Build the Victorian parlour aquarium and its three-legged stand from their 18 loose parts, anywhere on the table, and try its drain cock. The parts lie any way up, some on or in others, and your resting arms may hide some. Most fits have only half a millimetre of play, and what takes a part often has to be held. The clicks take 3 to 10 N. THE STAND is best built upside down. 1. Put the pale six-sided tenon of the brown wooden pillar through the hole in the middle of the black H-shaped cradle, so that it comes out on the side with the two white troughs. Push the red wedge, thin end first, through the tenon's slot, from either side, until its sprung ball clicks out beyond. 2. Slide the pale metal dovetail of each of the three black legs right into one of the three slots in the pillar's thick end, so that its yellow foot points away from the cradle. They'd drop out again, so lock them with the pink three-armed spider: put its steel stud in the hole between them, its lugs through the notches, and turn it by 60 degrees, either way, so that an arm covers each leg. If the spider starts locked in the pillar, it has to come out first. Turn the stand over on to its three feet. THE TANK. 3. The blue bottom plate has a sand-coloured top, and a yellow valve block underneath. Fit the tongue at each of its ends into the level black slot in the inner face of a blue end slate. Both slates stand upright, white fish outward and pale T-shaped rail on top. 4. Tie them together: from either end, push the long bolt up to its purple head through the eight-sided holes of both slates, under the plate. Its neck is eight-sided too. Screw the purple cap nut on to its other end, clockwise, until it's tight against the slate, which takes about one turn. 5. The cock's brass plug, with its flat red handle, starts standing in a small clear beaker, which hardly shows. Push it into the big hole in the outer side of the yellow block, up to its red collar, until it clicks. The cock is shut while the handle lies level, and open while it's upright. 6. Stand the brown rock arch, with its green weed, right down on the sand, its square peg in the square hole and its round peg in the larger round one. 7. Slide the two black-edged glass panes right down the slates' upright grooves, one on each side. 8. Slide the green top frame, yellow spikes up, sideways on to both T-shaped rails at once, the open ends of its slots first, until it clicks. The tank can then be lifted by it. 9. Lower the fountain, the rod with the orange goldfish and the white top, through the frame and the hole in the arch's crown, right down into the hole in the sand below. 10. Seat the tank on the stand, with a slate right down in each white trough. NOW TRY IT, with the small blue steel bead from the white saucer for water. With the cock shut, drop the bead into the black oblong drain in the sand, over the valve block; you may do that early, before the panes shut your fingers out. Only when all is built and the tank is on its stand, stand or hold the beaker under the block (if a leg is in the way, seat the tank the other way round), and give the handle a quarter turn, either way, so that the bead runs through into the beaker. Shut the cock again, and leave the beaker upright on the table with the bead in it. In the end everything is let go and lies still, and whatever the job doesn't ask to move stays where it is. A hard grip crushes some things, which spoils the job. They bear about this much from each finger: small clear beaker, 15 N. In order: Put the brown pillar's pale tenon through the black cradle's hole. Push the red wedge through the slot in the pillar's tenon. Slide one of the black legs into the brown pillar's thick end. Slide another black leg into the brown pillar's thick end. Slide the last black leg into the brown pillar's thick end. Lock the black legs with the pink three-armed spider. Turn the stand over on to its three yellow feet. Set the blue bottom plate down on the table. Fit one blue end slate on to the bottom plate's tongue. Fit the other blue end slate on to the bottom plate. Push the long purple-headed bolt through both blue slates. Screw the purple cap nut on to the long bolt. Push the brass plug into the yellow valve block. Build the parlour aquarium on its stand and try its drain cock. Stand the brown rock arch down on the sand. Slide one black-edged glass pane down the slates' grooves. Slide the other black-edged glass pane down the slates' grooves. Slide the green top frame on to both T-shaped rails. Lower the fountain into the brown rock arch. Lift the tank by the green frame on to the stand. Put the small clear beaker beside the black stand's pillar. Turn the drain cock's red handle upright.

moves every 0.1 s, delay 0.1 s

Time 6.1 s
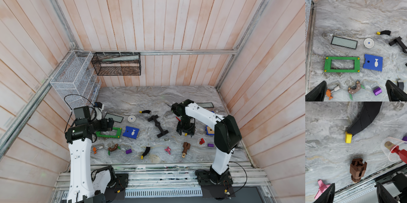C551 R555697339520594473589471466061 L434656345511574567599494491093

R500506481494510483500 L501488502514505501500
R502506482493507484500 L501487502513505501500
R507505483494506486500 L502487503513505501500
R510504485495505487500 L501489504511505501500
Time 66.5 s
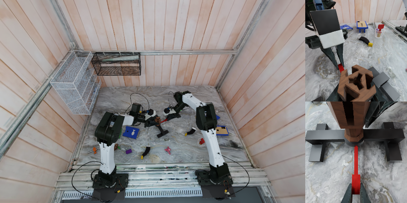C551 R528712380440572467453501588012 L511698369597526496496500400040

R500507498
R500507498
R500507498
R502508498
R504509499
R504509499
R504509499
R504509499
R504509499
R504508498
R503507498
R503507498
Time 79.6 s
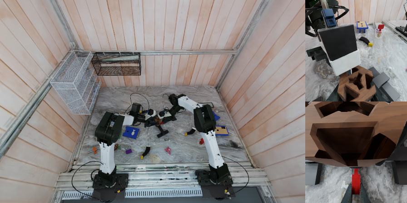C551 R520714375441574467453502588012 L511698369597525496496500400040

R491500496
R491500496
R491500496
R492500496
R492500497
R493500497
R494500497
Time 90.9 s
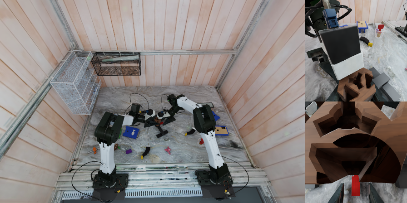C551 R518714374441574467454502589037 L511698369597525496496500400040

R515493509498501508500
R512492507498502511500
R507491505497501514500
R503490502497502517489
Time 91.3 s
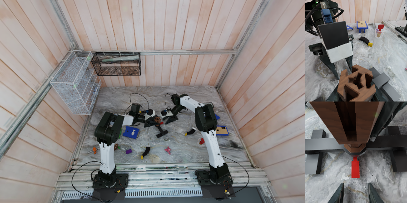C551 R524714377437571468456501590037 L511698369597525496496500400040

R503492501496502519489
R503495501496503521475
R503494504498504522481
R498495502499503519483
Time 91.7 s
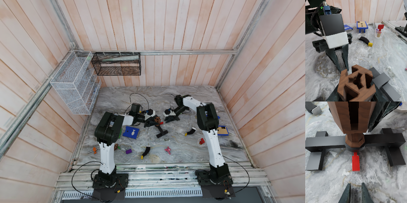C551 R526715378426560468459499591006 L511698369597525496496500400040

R492494500500502515494
R488493499501501512500
R488493498501501510500
R491492499500501508500
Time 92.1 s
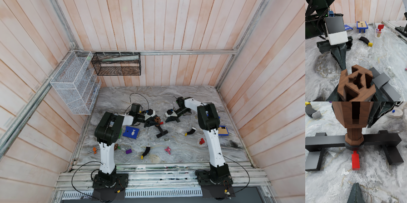C551 R526716377421553469461496592000 L511698369597525496496500400040

R493492500501500506500
R494492500501500504500
R495492499501500504500
R495492499500500504500
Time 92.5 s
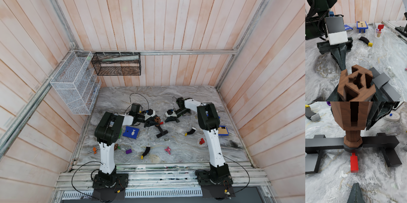C551 R525716378419551470462494592000 L511698369597525496496500400040

R495492498500500503500
R496492498
R496492498500500503500
R496492498500499503500
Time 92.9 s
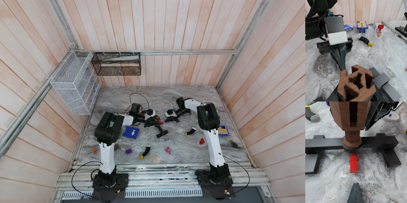C551 R525716378419550470463494593000 L511698369597525496496500400040

R496492498500499503500
R496492498
R496492498
R496492498
R496492498
R497492499
R498493500
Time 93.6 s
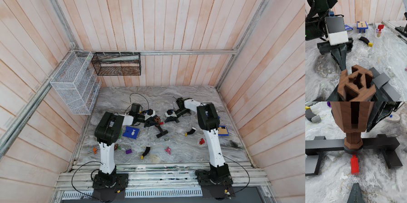C551 R524715377419550469462495592000 L511698369597525496496500400040

R498494501
R499495502
R499495502
R499495502
R499495502
R499495502
R499495502
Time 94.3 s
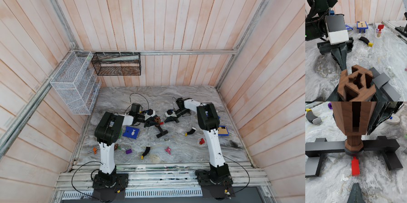C551 R524715377418548469462495592000 L511698369597525496496500400040

R499496502
R500497501
R500497501
R500497501
R500498501
R500498501
R500498501
R500498501
R500498501
R497498498
R493498496
R491498494
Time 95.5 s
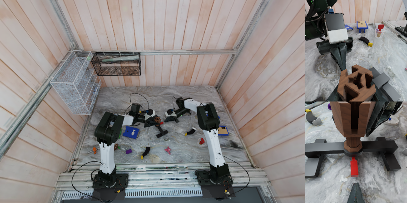C551 R523715377418548469462494592000 L511698369597525496496500400040

R490498493
R493495496
R494493498
R492493497
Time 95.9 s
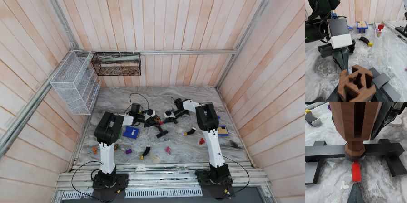C551 R521716375418548469462495592000 L511698369597525496496500400040

R491494495
R489494494
R489494494
R490494495
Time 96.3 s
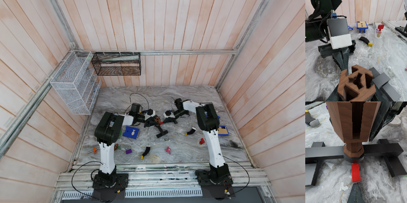C551 R521716375418548470463495593000 L511698369597525496496500400040

R490494494
R490494494
R490494494
R490494494
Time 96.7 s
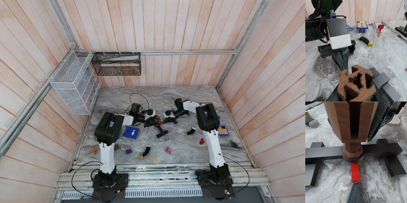C551 R521716376417548470464495593000 L511698369597525496496500400040

R490494494
R490494494
R491494494
R492494494
R493494494
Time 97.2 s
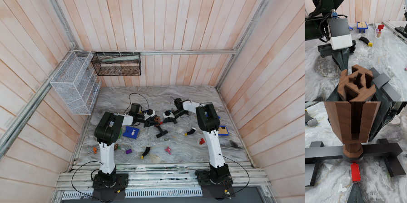C551 R520715376418550471463494593000 L510698369597525496496499400040

R493494494
R493494494
R493494494
R493494494
R493494494
R493494494
R493494494
R493494494
R493494494
R499494497 L502500500500500500526
R504493500 L502500500500500500526
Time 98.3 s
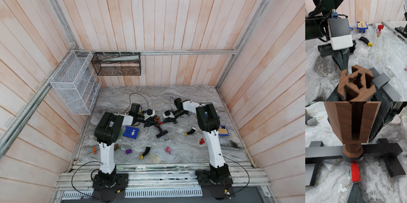C551 R520715375418550471463494593000 L510699370597526497498499400046

R508493502 L502498499501501499519
R517495510 L503487498503503497500
R521499513 L504481499504504495500
R524502513499503500500 L504480498504504495500
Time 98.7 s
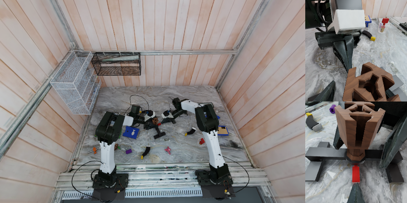C551 R517712373419548467459492591000 L509704370595530499501496400065

R525505514498504500500 L505479498505504495500
R525507513498504499500 L505479498505504494500
R523509512498504499500 L505479498504505494500
R520510510497503499500 L505478498505505494500
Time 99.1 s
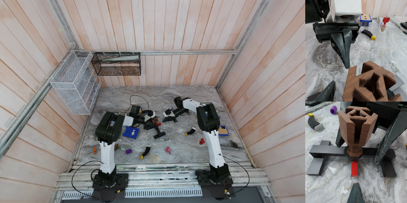C551 R520710375418548469459491591000 L509704370595531500501495400065

R518511509497503499500 L505477498505505494500
R517512509497503499500 L505477499505505494500
R517514508496504499500 L505477499505505494500
R517515508496504499500 L505477499505505494500
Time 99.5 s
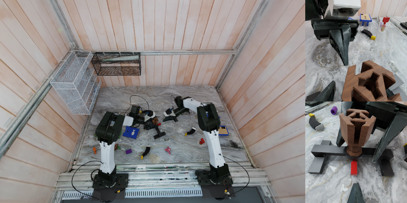C551 R520709375418548468459490591000 L509705370595531500501495400065

R517515508496504499500 L505476499506505494500
R517514508496504499500 L506476499506505494500
R517515508496504498500 L506476500506505493500
R517515508496504498500 L506476499506505493500
R517515508496504498500 L506476499506505493500
R517515508496504499500 L506476500506505493500
R517515508496504499500 L506476499506505493500
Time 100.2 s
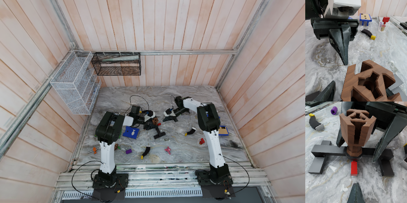C551 R521709375418548468459490591000 L509705369595531500501494400065

R515514507497503499500 L506476499506505493500
R511512505497502499500 L505476500506505493500
R509511504497502499500 L505476499507505493500
R509511504497502499500 L506476499507505493500
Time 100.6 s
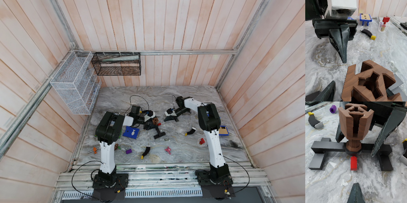C551 R522710376418548469460491591000 L509705369595531500502494400065

R509511504497502499500 L506476499506505493500
R509511504497502499500 L506476499506505494500
R509511504497502499500 L505476499506505494500
R509511504497502499500 L505476499506505494500
R509511504497502499500 L506476499506505493500
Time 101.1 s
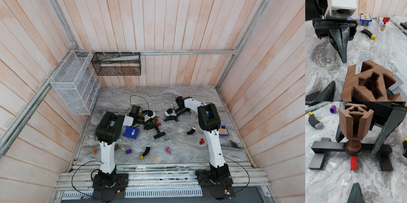C551 R523711377418548469461491591000 L509705369595531500502494400065

R508509503498502499500 L506476499506505493500
R506505502 L506476499506505493500
R503501501 L506476499507505493500
L505476499507505493500
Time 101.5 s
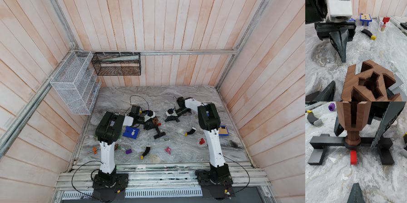C551 R525713377418548470462493592000 L509705370595531500502494400065

R500500500 L500500500500500500500
hold
L501498500
L501494499
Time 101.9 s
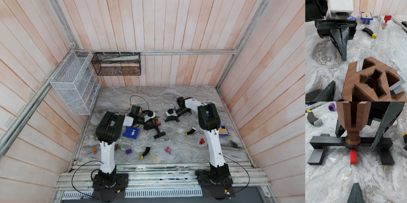C551 R525713377418548470462493592000 L509706370595532501503494400065

L501494499
R508492502500501499500 L499492498
R517483504500502498500 L496489497
R527474499500507495500 L493487497
R533467494501513492500 L492485495
R529466490502513491500 L491483495
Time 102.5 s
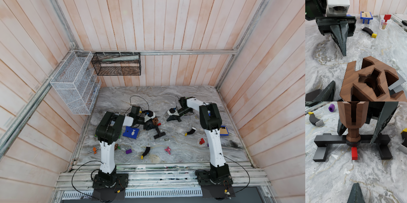C551 R531711376417548472468499595000 L509706369594533501502496400065

R527462493504515490500 L488481495499501498500
R528466497505517489500 L487478495499502497500
R525479496502515490500 L489478496500502497500
R528478496502518490500 L489476496501502496500
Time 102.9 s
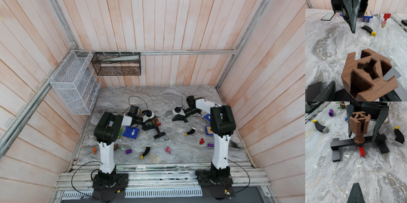C551 R539700371418555485482500598000 L505706369594535501503493400065

R529477496502520489500 L488473497502503496500
R524481495502517490500 L490473498502503495500
R526475498504519491500 L489471498503503495500
R529475498503522491500 L490468499504503494500
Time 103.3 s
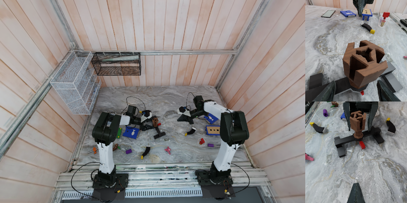C551 R546693369420560498498501600000 L501706368593536500504490401065

R525483497502518492500 L493468500504503494500
R527479497502520492500 L492463501505503494500
R529477497503522492500 L492458501506504493500
R535476492501526492500 L491448504508504493500
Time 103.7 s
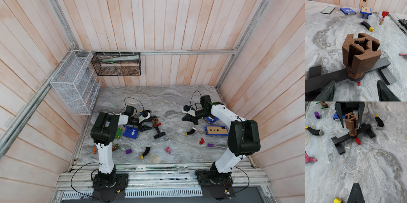C551 R552688365424564509514503599000 L498706367593537499505486401065

R537471492503528492500 L492439506510504492500
R537470493503529493500 L488442512511502495500
R537474492502530494500 L485449518510501498500
R537475492501530495500 L479463526509499503493
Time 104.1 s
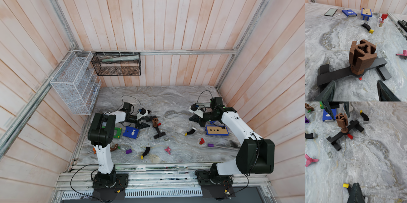C551 R563677360433567531542500591000 L493699370592539501506488401065

R537476491501530496500 L477475531508497506494
R537476491501530497500 L476487533506497509492
R537477490502530498500 L475497533504497511500
R527485494501523498500 L484493523504499507500
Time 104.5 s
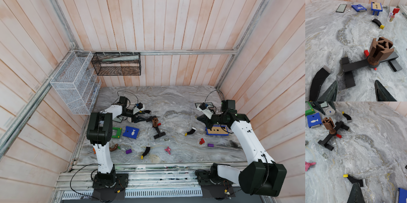C551 R572669357443568547562498578000 L486697380587549507512493401056

R527485494502523498500 L483491523504499507500
R529484494502524499500 L482489526505499508500
R526486497503520498500 L486487525505499505500
R527482495505521499500 L483489527505499506492
